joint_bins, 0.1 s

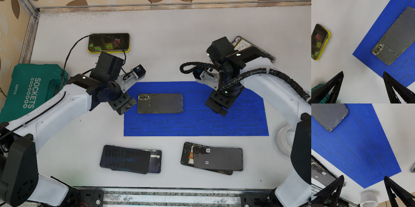R joints 25 106 79 -61 3 -29, 315 -166 83, 5 -3 -100, 82 -57 6, 92. L joints -24 94 59 -30 -2 31, 343 161 78, 39 -14 -91, -77 -60 -24, 91. Camera -1 -5 847, 36 7 -93, 2 -100 -6

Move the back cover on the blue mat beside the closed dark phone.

117 117 118 132 127 139 250 121 143 150 108 128 139 240
